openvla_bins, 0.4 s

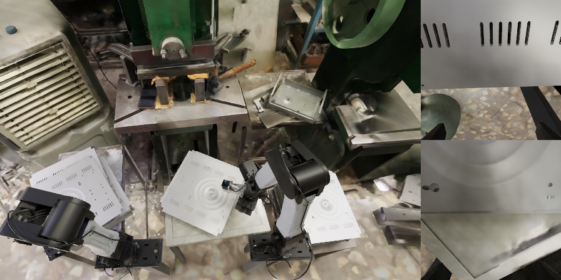R 141 253 986, -14 49 86, 41 -76 50, 85. L -467 359 826, 1 57 82, 80 -50 34, 82. Camera 880, 1 -54 -84

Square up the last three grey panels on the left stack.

128 128 128 128 128 128 228 129 146 147 131 125 127 222
